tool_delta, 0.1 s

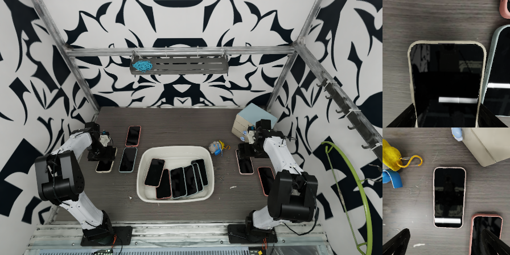R 288 771 454, -3 96 28, 100 3 3, 90. L -433 830 459, -4 99 12, 100 4 4, 74. Camera 885, 0 78 63, 100 0 0

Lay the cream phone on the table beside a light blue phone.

R500500500500500500501 L513501505496508501486
